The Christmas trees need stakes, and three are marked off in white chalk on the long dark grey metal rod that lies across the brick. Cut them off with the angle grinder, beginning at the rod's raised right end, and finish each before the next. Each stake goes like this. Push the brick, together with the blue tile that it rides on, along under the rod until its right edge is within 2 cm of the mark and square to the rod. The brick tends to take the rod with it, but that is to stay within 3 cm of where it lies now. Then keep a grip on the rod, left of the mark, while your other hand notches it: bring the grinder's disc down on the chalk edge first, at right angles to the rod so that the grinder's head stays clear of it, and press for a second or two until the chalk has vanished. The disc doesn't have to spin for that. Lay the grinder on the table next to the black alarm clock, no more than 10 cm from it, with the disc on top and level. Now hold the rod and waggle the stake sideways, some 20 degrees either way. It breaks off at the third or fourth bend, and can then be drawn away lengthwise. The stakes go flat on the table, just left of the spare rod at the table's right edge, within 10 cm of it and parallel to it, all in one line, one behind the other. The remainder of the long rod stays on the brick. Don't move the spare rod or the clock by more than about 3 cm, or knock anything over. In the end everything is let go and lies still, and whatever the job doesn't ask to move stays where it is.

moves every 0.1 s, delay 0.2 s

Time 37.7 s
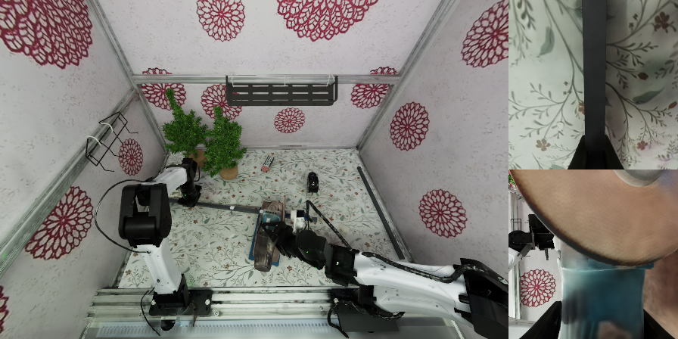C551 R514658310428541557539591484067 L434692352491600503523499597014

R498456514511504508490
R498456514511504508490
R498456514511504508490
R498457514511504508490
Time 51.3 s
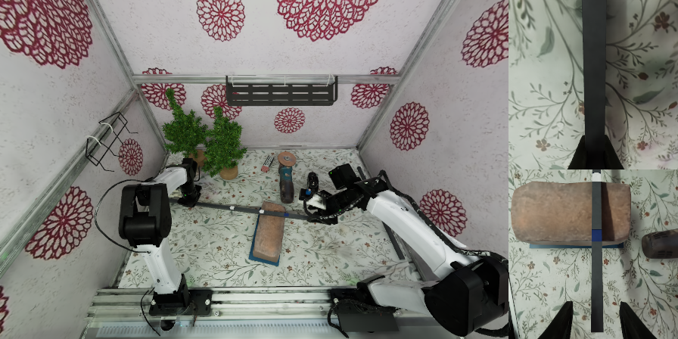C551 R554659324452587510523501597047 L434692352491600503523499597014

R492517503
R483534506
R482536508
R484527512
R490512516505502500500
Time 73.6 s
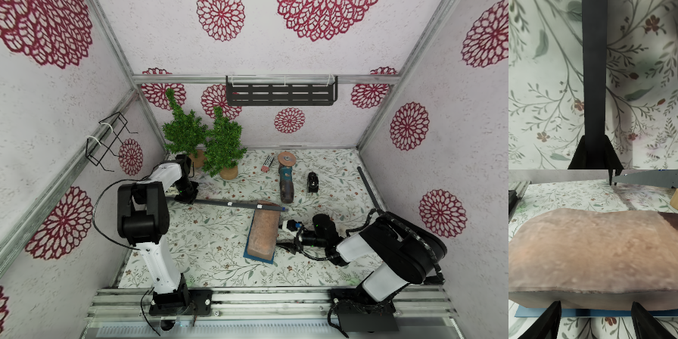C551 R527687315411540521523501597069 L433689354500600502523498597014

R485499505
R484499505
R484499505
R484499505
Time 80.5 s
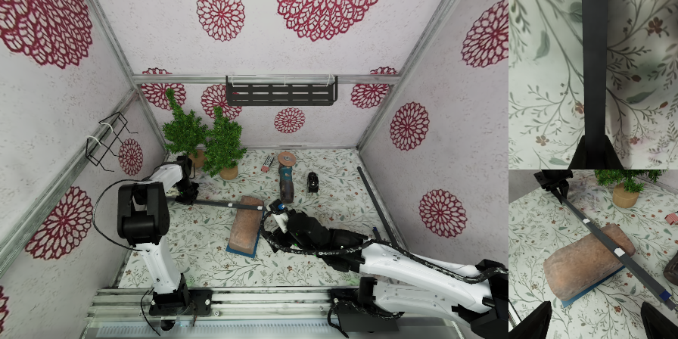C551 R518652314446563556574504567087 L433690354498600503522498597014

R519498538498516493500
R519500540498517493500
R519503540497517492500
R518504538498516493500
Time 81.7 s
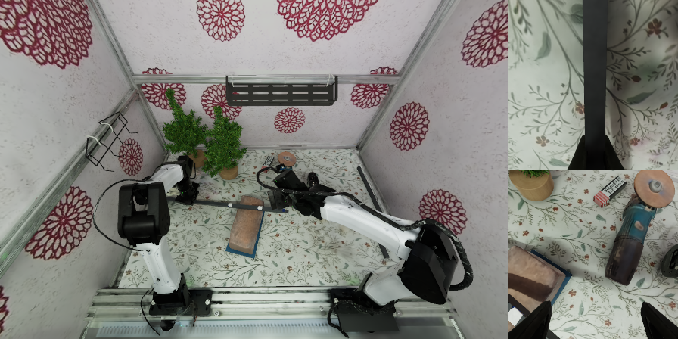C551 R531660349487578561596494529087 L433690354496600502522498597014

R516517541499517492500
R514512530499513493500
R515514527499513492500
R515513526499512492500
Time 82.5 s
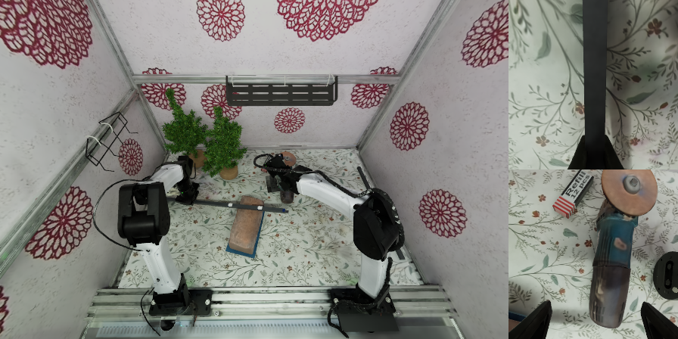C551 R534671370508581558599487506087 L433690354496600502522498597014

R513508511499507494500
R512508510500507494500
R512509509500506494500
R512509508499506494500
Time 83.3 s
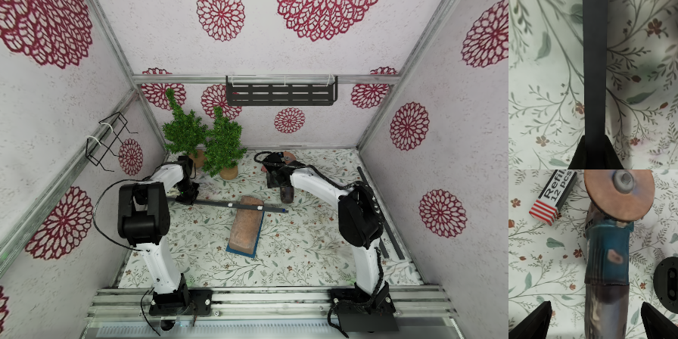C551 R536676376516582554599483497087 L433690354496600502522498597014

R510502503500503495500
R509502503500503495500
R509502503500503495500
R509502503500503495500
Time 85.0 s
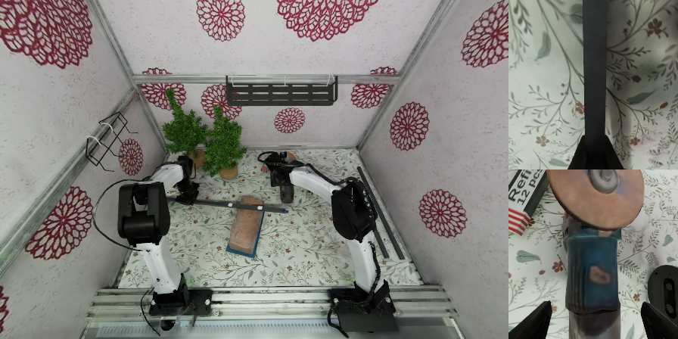C551 R543682382523581553597478490087 L433690354496600502522498597014

R499523512499496503500
R497518508499496503500
R495513506500496503500
R495510505500496503500
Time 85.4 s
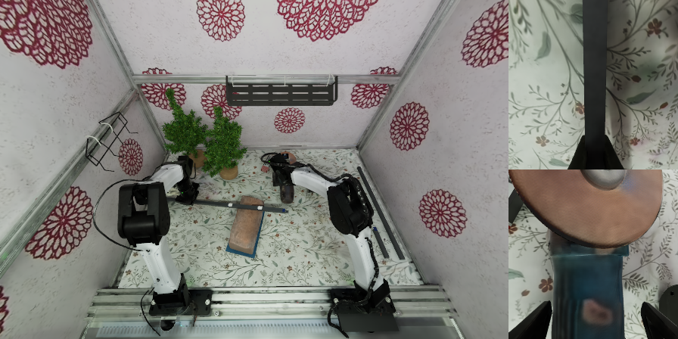C551 R545690387522582553598480491087 L433690354496600502522498597014

R495507503500496502500
R495505501500497502500
R495505499499497502500
R495505499499497502500
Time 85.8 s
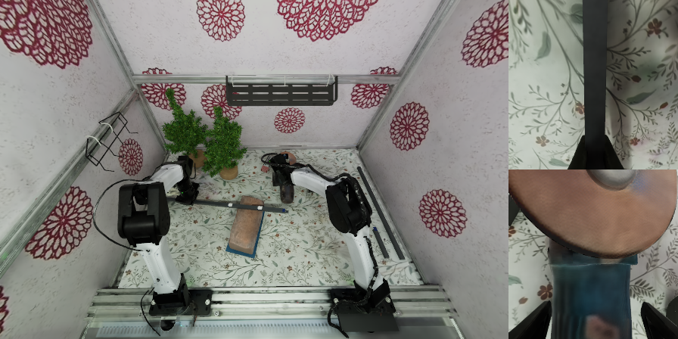C551 R545691388521582554598481491087 L433690354496600502522498597014

R495506499499497502500
R496506498499497501500
R498505498499498501460
R499504497499499500460
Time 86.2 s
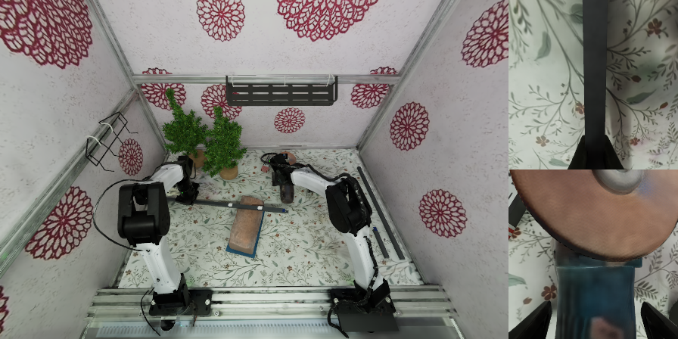C551 R544691389519582554598482493087 L433690354496600502522498597014

R500502499499500500460
R502501498499501499460
R502501498499501499460
R502501498499501499460
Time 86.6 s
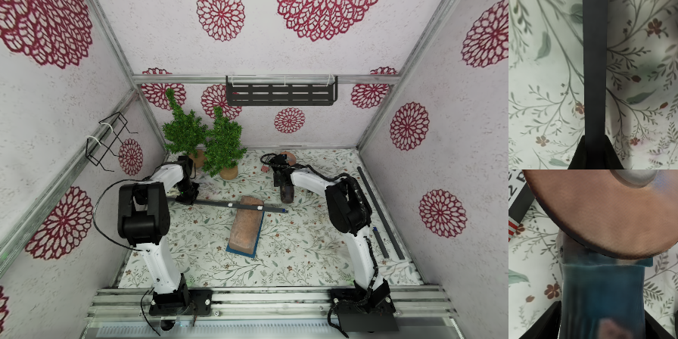C551 R544692388517582554598483495067 L433690354496600502522498597014

R501495500500501500490
R501489501501501500490
R501484501
R501479501
R501472501
R501465501
R501455501
R502446502503501500490
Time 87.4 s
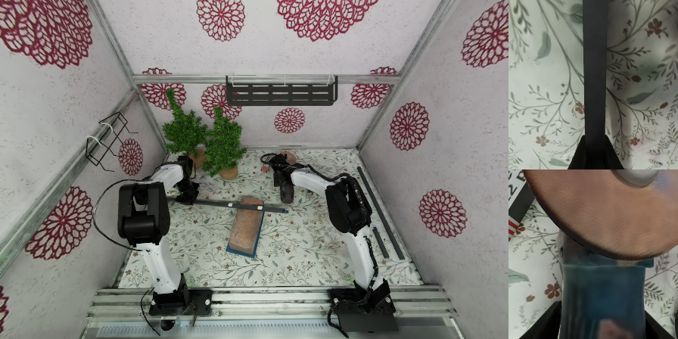C551 R544692388517583553598483495067 L433690354497600502522498597014

R501447505505501500490
R500448509508502501490
R499448513511502501490
R498448516512502502490
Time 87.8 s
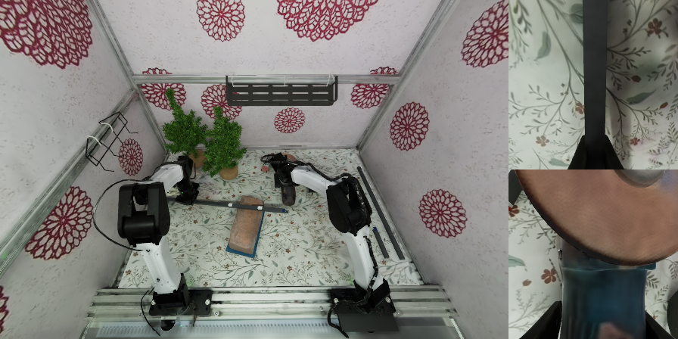C551 R545692385518587546598481498067 L433690354497600502522498598014

R498448516513502502490
R498448517513502502490
R497449518514502502490
R496450520515502503490
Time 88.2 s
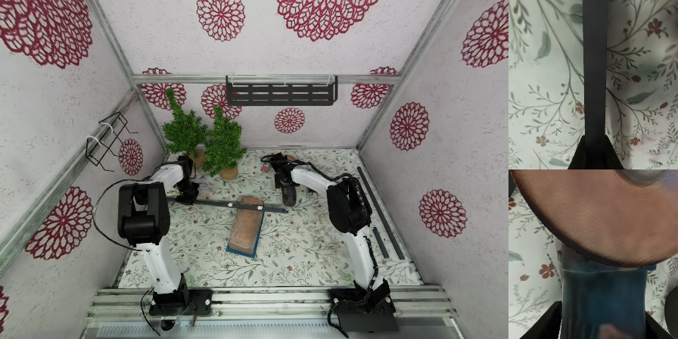C551 R545692383518588544598480498067 L433690354497600502522498598014

R495451522516502504490
R494453524517502504490
R495456522516502504490
R496461519515502503490
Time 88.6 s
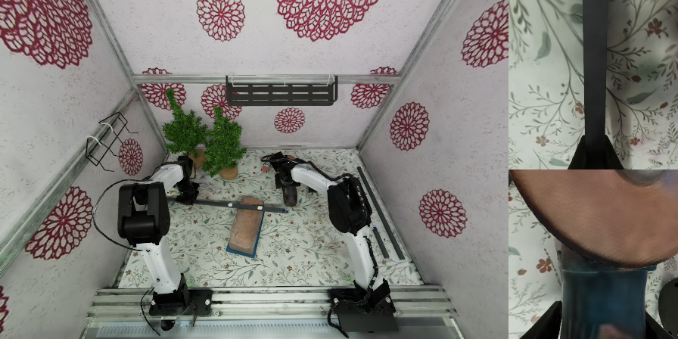C551 R545690383520588542598479499067 L433690354497600502522498598014

R496470516512501503490
R496484513509501503490
R496497509504500502490
R496507504
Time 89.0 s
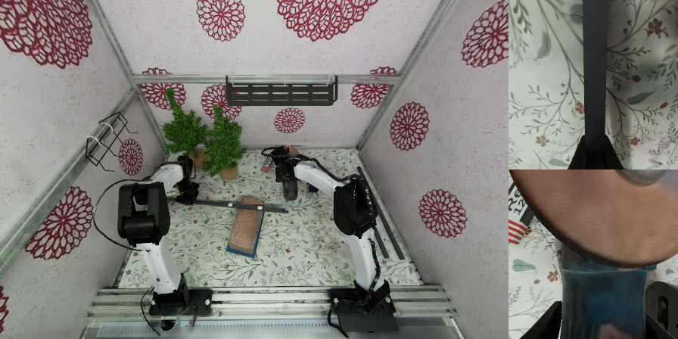C551 R545679386519583552598481495067 L433690354497600502522498598014

R497510500
R498510499
R498510500
R498510500
R498510499
R498509500
R498509500
R498509500
R493492495499500509490
R489474490499501518490
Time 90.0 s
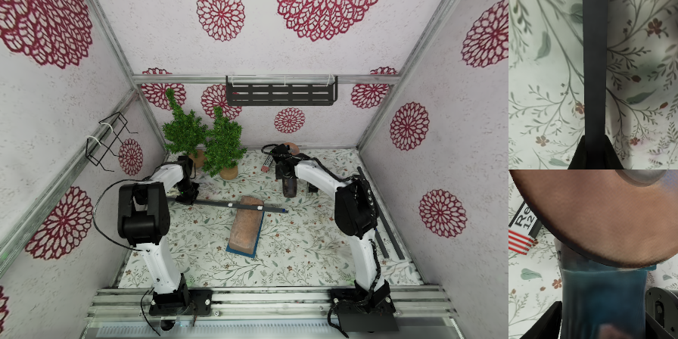C551 R545677388518582555598482494067 L433690354497600502522498598014

R485456485499503525490
R485437482501503530490
R484423477502504533490
R481416475504504535490
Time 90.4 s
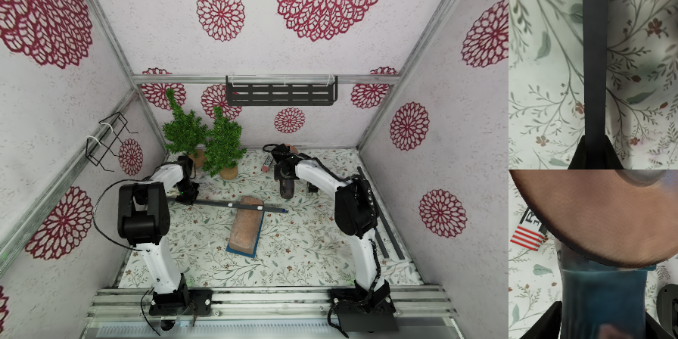C551 R542678387509585551600494493067 L433690354497600502522498598014

R476424470504504536490
R471439464503502536490
R465461456500501535490
R459475454498500536490
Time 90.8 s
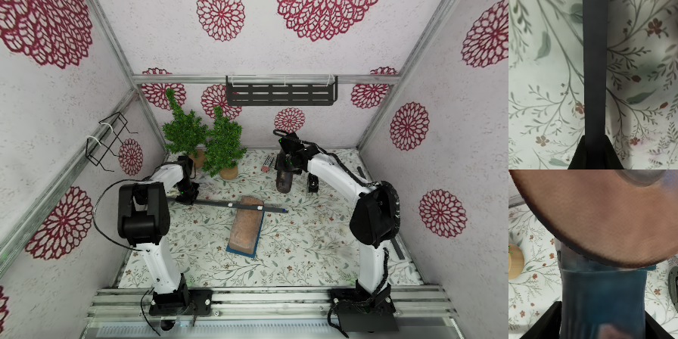C551 R538658382489582556596523485067 L433690354497600502522498598014

R448482452499498537490
R439480451502497540490
R436472453505497542490
R437463457508498544490
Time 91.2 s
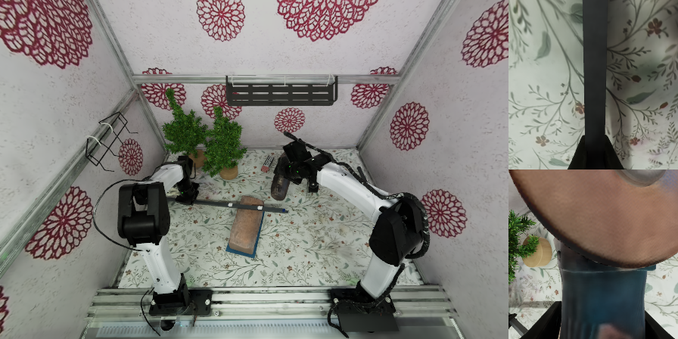C551 R532657369475580554587543476067 L433690354497600502522498598014

R439456461510498539490
R440453464510498533490
R441454463510497526490
R443457461510497521490
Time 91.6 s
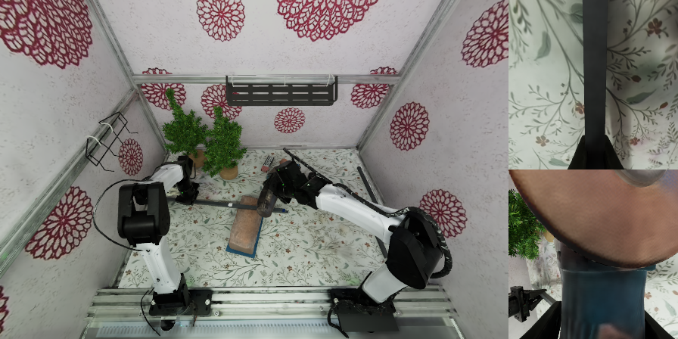C551 R518660353459574554573562472067 L433690354497600502522498598014

R444463455509497518490
R446468451507498515490
R452472456506499514490
R457474462506500513490
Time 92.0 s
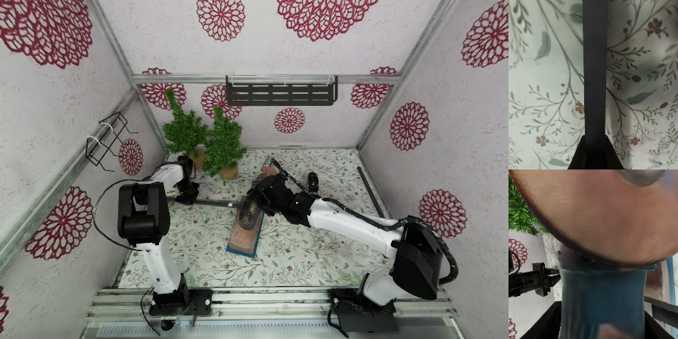C551 R502656339452568556568569475067 L433690354497600502522498598014

R465476474506502512490
R469479483506503511490
R474480494506503510490
R478482500506503509490
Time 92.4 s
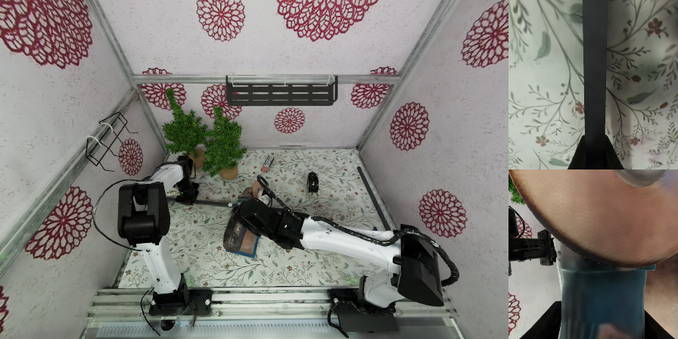C551 R490655322447566554567571478067 L433690354497600502522498598014

R482483503505502509490
R485482505505502508490
R486481506505501508490
R485481505505500508490
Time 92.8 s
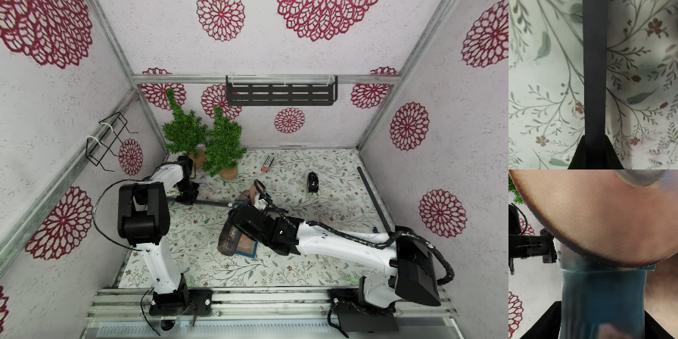C551 R488655321448565556565572476067 L433690354497600502522498598014

R485482504505499508490
R486483503505499508490
R486483503505498507490
R488484503504498507490
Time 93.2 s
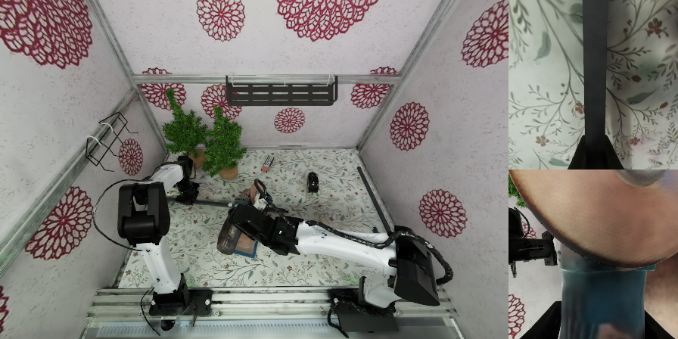C551 R487655321449564558564573476067 L433690354497600502522498598014

R490486503504499506490
R492488503503499506490
R493490502503499505490
R493491502502499505490
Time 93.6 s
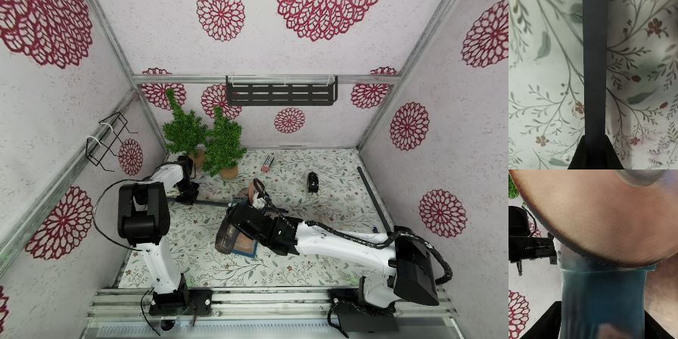C551 R486653321447562558563575478067 L433690354497600502522498598014

R493491502502500505490
R493491502502500505490
R493491502502500505490
R493491502502500505490
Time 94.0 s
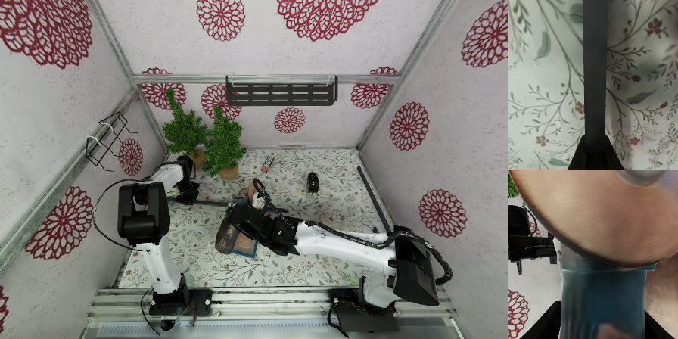C551 R486653321447562558563574479067 L433690354497600502522498598014

R493491502502500505490
R493491502502500505490
R493491503502500506490
R493491503502500505490
R493491503502500505490
R495491501503499512490
R497492499505498518490
R499493496506498523490
R505491492506497525490
R504481490507496528490
R500466490508495534490
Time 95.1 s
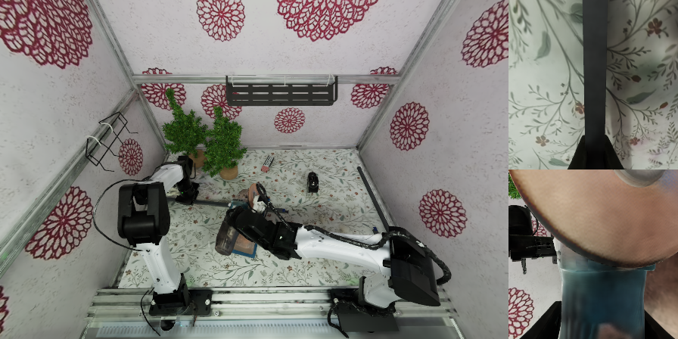C551 R486658321443556560558579481067 L433690354497600502522498598014

R496466492506496531490
R496475493503496525490
R496482493502496519490
R497488493501495516490
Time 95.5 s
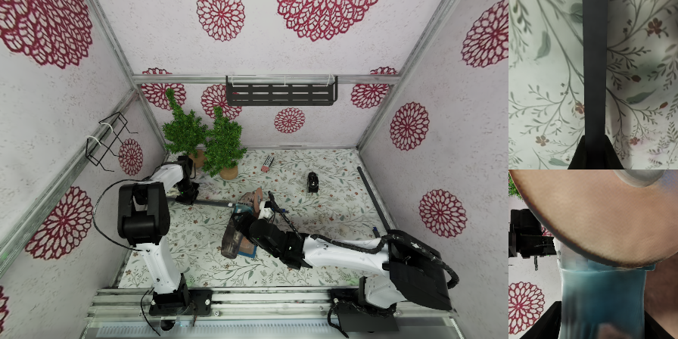C551 R488660320435544562546588486067 L433690354497600502522498598014

R497489493500495514490
R497489493500495512490
R497490493499495511490
R497490493499495511490
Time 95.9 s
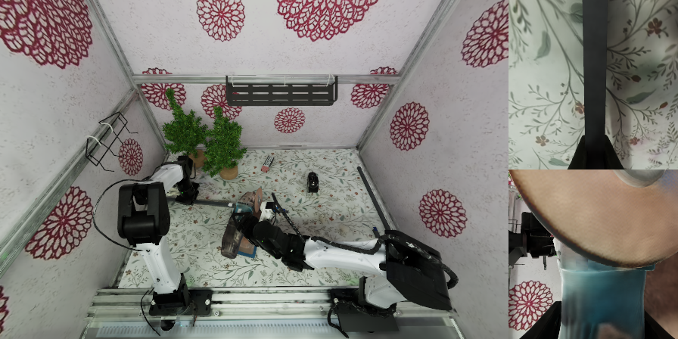C551 R488659320433539563541590488067 L433690354497600503522498598014

R497490493499495511490
R497490492499495511490
R496490492499495510490
R495490492499495508490
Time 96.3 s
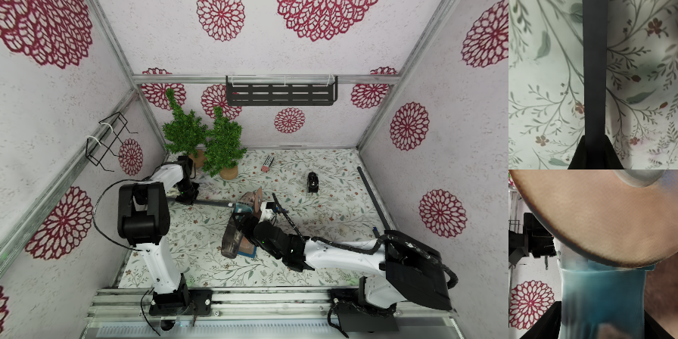C551 R489659320432537564539591489067 L433690354497600503522498598014

R495490493498496507490
R494491495499497507490
R494492495499497506490
R494492496499498506490
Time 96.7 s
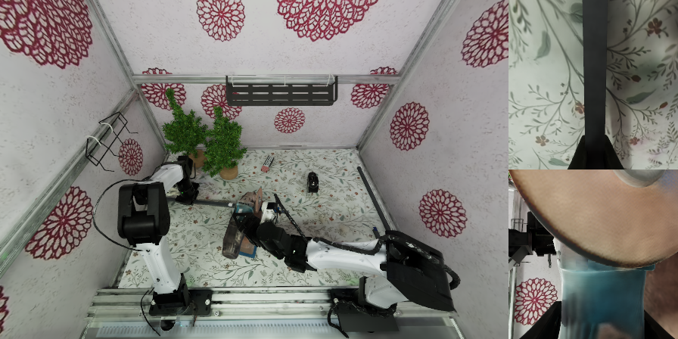C551 R489658320430535562537592489067 L433690354497600503522498598014

R495492497500498505490
R495492497500498505490
R495493497500498504490
R495493498500499504490
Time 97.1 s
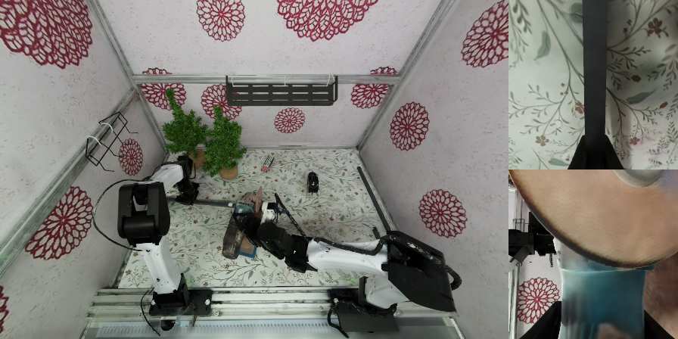C551 R489658319430535562536593489067 L433690354497600503522498598014

R493481500500499504490
R491468502501499504490
R492462509501499504490
R493457519502500504490
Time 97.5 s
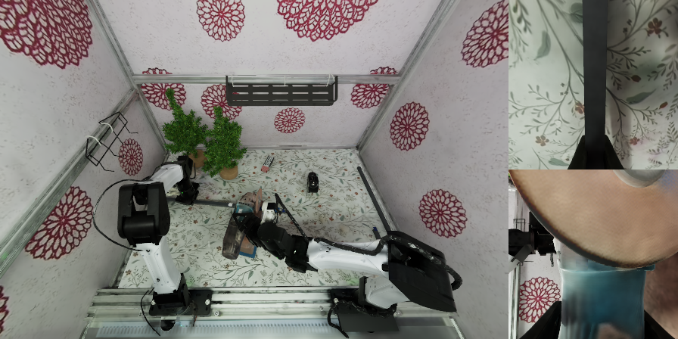C551 R489658319429535561536593488067 L433690354497600503522498598014

R495459521505501504490
R496460520507502505490
R496461518509503506490
R495461517510503506490
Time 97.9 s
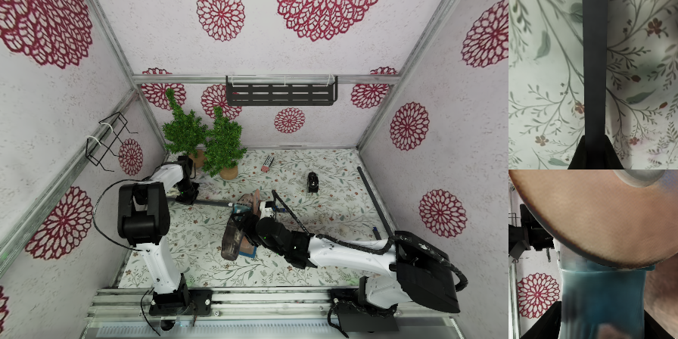C551 R488657318427541555538591482067 L433690354497600503522498598014

R495461517510504507490
R495461517510504507490
R495461517510504507490
R495463516511503507490
